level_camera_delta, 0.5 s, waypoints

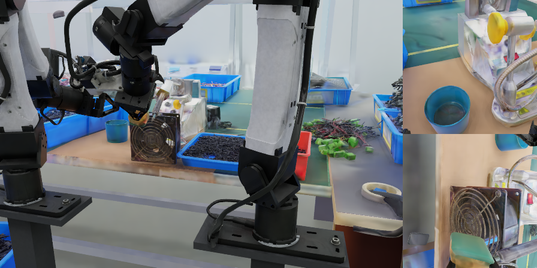R -141 174 776, -13 74 66, 18 -64 75, 22. L -267 199 956, 56 32 76, 81 -1 -59, 92. Camera 313, 0 28 96, 100 0 0

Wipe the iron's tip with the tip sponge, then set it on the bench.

R503502520504498497478 L499500500500499500501
